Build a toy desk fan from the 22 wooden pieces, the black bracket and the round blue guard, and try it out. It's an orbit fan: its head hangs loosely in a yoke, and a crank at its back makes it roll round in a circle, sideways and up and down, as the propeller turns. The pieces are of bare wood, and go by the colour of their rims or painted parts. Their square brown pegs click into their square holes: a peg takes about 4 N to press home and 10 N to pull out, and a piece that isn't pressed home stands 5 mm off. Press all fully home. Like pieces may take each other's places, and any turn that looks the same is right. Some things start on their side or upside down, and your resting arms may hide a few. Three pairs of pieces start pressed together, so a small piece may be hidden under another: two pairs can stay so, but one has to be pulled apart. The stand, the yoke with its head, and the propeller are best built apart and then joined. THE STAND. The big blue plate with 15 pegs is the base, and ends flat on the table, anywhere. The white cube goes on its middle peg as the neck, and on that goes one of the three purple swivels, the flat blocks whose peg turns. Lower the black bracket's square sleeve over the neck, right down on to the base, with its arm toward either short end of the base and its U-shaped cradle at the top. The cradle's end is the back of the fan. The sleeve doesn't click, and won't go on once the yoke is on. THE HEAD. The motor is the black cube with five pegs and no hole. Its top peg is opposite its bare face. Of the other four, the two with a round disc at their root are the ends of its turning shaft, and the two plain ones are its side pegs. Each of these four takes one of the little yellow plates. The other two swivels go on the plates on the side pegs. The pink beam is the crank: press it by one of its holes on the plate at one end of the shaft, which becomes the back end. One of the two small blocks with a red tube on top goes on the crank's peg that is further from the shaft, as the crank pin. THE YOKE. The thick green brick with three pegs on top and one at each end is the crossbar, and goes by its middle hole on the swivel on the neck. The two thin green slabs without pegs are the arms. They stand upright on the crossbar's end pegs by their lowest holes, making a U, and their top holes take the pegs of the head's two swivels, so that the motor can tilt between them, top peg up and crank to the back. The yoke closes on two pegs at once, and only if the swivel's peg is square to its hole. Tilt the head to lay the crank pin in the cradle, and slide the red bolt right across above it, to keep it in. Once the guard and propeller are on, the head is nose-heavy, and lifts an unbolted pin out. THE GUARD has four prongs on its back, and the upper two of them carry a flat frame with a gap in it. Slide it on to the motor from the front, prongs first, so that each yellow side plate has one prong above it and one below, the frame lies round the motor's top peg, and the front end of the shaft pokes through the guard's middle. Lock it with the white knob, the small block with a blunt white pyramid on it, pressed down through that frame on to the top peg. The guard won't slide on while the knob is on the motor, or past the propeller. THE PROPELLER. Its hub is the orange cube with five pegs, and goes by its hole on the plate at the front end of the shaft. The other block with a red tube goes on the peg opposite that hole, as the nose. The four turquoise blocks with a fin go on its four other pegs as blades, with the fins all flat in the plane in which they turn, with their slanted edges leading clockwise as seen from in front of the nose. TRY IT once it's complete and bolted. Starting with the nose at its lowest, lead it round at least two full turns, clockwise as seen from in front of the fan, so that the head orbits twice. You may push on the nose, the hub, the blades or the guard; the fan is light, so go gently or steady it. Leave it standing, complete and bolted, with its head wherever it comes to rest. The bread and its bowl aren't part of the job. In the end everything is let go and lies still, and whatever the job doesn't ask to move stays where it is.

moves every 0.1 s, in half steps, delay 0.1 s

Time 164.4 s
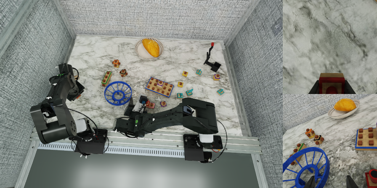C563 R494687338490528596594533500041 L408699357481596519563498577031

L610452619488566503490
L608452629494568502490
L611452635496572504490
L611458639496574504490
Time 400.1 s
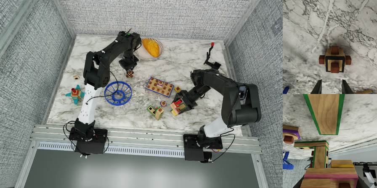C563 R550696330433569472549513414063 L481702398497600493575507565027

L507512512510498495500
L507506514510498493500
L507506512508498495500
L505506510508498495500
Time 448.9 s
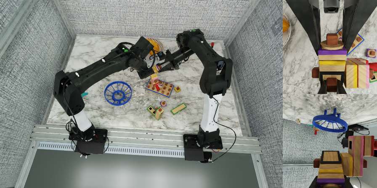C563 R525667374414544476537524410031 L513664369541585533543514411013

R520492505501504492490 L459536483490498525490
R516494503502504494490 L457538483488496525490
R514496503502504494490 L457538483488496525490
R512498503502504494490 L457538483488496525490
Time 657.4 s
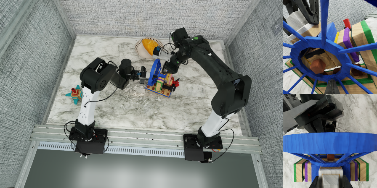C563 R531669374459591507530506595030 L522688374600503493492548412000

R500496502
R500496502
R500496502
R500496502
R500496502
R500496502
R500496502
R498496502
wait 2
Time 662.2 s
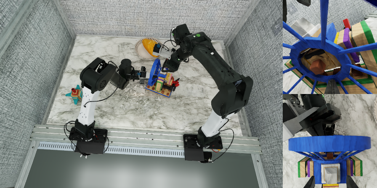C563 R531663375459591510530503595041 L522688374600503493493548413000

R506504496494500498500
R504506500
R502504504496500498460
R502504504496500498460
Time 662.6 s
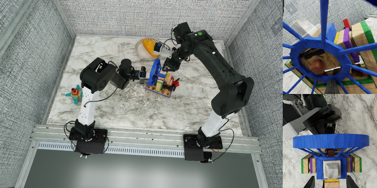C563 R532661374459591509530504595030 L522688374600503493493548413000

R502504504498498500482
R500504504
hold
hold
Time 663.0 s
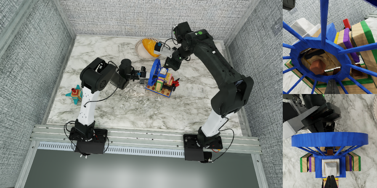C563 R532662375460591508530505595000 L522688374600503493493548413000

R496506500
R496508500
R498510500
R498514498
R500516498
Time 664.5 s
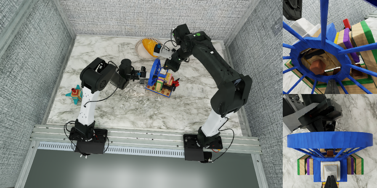C563 R532665375460591507529506595000 L522688374600503493493548413000

R496510496
R501520492498502496500
R509532485491502491500
R517544481487502487500
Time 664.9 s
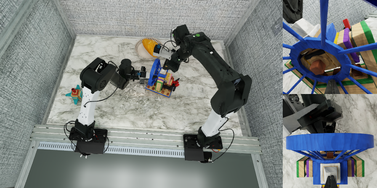C563 R532666375459591507529506596000 L522688374600503493493548413000

R523554477483504483500
R526558472481504481500
R528560472479504479500
R526556474481504479500
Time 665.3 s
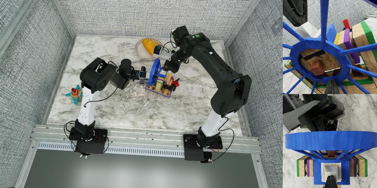C563 R532667374459591505529507595000 L522688374600503493493548413000

R524554474481502481500
R513532487491502489500
R504510498500502496500
R500490502504502500500
R500472504506502500500
R502470504
R502470504
R504486500
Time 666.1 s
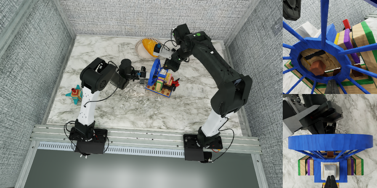C563 R531663375458591507529505596000 L522688374600503493493548413000

R504496496
R502498498
hold
hold
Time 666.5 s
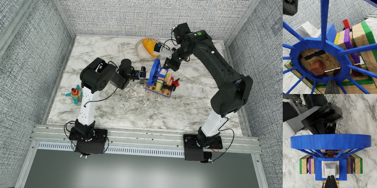C563 R532663374459591507529506596000 L522688374600503493493548413000

hold
hold
hold
hold
hold
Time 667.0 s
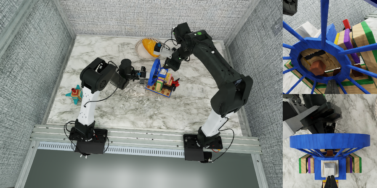C563 R532663375459591508529505596000 L522688374600503493493548413000

hold
hold
hold
L468500504
L438500508
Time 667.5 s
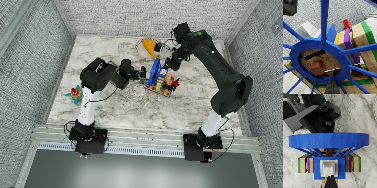C563 R532663375460591508530505595000 L522688374600503493492548413000

L414498507
L402484510
L434468502510504495500
L469460492514508493500
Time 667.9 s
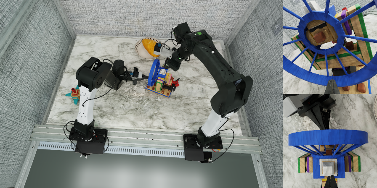C563 R532663375460591508530505595000 L510692376600506497495541409000

L471460484514496497514
L453468483512484503512
L419470481509456517518
L391470495510432531509
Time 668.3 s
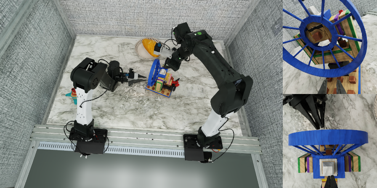C563 R532663375460591508530505595000 L504691373600508501498540409015

L374478498509420550513
L368492502506418562508
L360514503495422576511
L349540494482424587507
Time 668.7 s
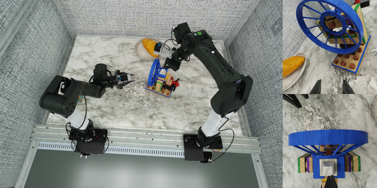C563 R532663375460591508530505595000 L485682370585529544525550417032

L341558482470434596510
L334556474462440603507
L330544471459452607510
L329532463457462609507
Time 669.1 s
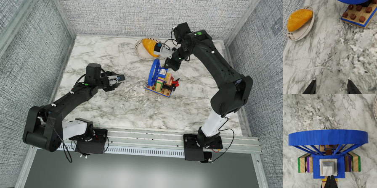C563 R532663375460591508530505595000 L466686369546567559527552419045

L327526455451474609509
L326520449445482608506
L328514447441492606500
L330504445436500602500
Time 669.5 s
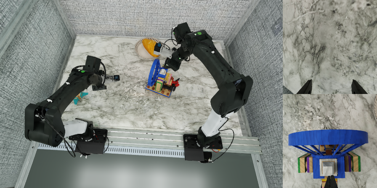C563 R532663375460591508530505595000 L443691366496591541513541410054

L332494447432508595500
L332486449427514589500
L353480455446514564500
L375478460464512540500
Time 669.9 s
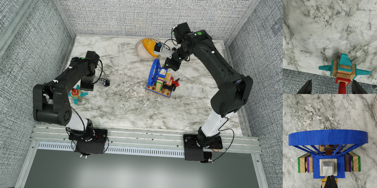C563 R532663375460591508530505595000 L420694360457590509500510401054

L420476473483510521500
L459480485493510510500
L487486491496510504500
L494488492498506502500
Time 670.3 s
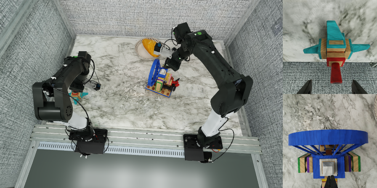C563 R532663375460591508530505595000 L411692358450586505496503400054

L496490494
L496490494
L496492494
L496494494
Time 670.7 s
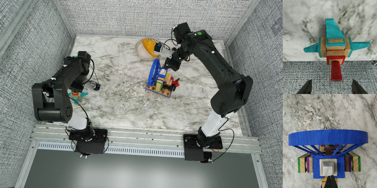C563 R532663375460591508530505595000 L411691358449586506494503400054

L498498494
L500500494
hold
hold
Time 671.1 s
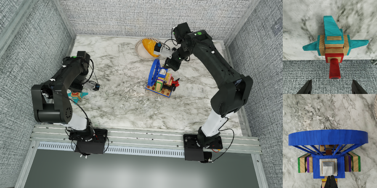C563 R532663375460591508530505595000 L411691357449586505494503400054

hold
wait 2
L496510500
L492522501
L484542501502498500500
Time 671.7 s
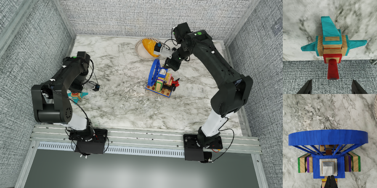C563 R532663375460591508530505595000 L410692356449586504495501400054

L478554507506498500500
L479554513508498499500
L483546519508500501500
L490534525508502499500
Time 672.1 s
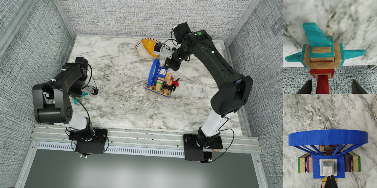C563 R532663375460591508530505595000 L407700354449586502497501400054

L494526524508502499500
L495516520506502500500
L499510516
L499508514
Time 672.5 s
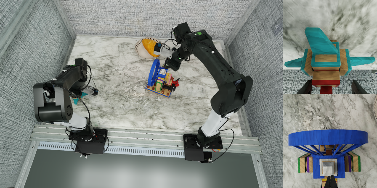C563 R532663375460591508530505595000 L406702355449586505497503400054

L499508512
L501508510502502500460
L501508508502500500460
L500504506502500500466
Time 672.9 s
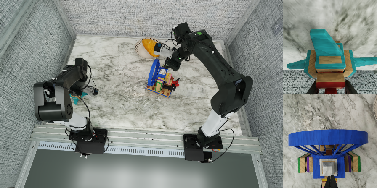C563 R532663375460591508530505595000 L406702356449586505496504400031

L500504504500500500471
L500504504500500500471
L500504504500500500471
L500504504
L500504504
R510492495 L500488504
R520484493 L500474504
R549482479502500506540 L541444517499506478490
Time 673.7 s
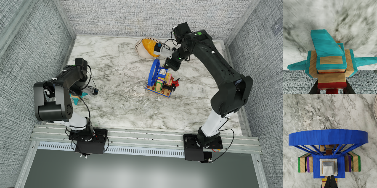C563 R533662374460591508530505595000 L406702356449586505496503400031

R578482467505498512540 L582414531497514458490
R562542468505496516540 L637414545491520428490
R525600478507490520527 L677434539482528407490
R484610495505488514519 L702462525469528394490
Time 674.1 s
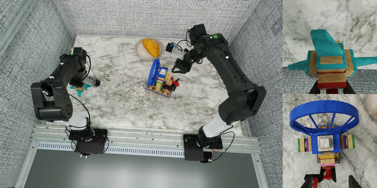C563 R544662370455589512533504594054 L416690365467594511491508401031

R467582516507488510506 L713474516463528388490
R470530532513492509500 L722470518463526386490
R477518523508494507500 L724462522465522384490
R489524511 L726456526463518384490
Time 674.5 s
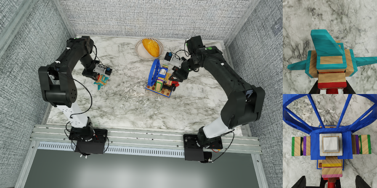C563 R541671370450586514529501596066 L446687375522597495477501403031

R492528503 L726450526461514386490
R494530498494498500500 L724444530457510389490
R496530496492498499500 L722438530455508393490
R496526496492498499500 L688436522465502416490
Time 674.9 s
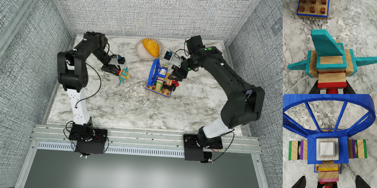C563 R541672371450585514529501596066 L476687384564573476468497405031

R496516498 L651436514472498442490
R498508498 L592436500480496463490
L554440503486494475490
L524456496487494481490
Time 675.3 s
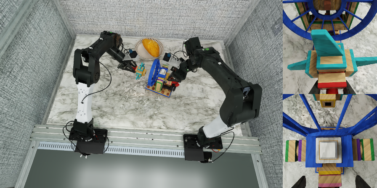C563 R541675371450586511528504596066 L494683387576558470464498407031

L514468493485494487490
L514470493487494489490
L512472493487496489490
L510476493489496491490
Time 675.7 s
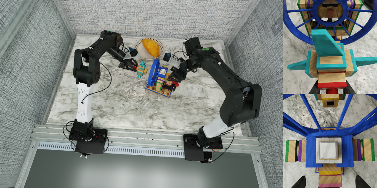C563 R540675371450586511528504596066 L494682386577556470466496406031

L508480495494498492490
L504490498496498494490
L502494500
hold
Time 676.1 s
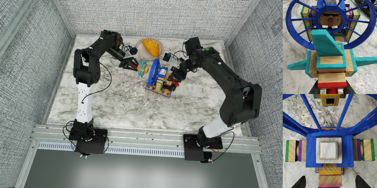C563 R540675371450586511528503596066 L495679386580551468467494406031

hold
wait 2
R496504500
R492510501
R486520503500498498500
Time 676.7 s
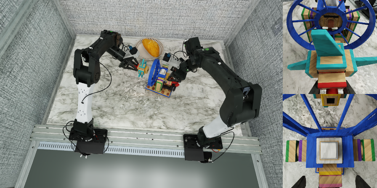C563 R540675371450586511527503596066 L495679386580551468467494406031

R484526507500500496500
R487526511
R491522513502504494500
R499514512504506494500
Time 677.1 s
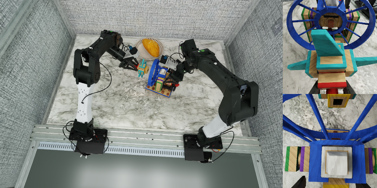C563 R537678370450586509524504597066 L495679386580551468467494406031

R503508512504506496500
R505506512502506496500 L516502495
R505502510502506498500 L527502488
R505502510502504498500 L535504484
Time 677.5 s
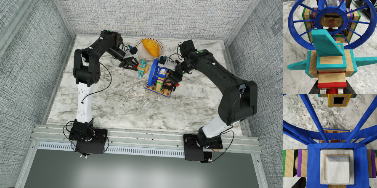C563 R536679370451587509525504597066 L496680387581551470468494405031

R505502510502504498500 L537500480
R505502510 L531490482502500498490
R505502508 L525482486506500496490
R504500504 L523478488506500496490
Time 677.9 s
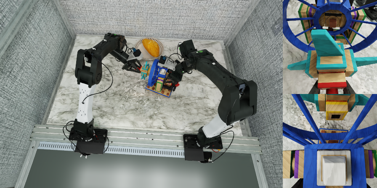C563 R536679371451587510526503597066 L500683385580551468468491406031

L523476488506500496490
L525478486506500496490
L527478482
L523476485504502496490
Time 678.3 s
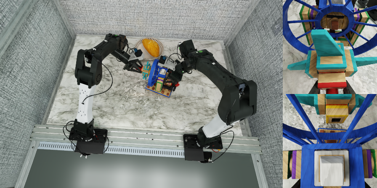C563 R537680372452587511526503596066 L502683384580552469469491405031

L517476489504502496490
L511476491504500496490
L509478491506500496490
L509476491506502496490
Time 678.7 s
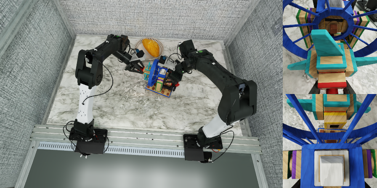C563 R537680372452587511526503596066 L503683384580552469469491405031

L509476489506502496490
L507480492504502496490
L506486494
L504496496
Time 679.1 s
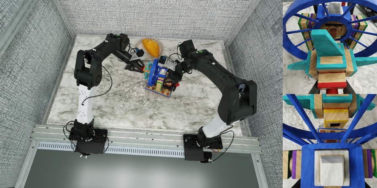C563 R537680371452587511526503596066 L504679383581551470468494405031

L502504498
L500504500
L500504500
L500504500
L500504500
L500504500
hold
L500504500
hold
hold
L500504500
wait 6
L502506496498502500490
L503508492496504498490
L509508489496504498490
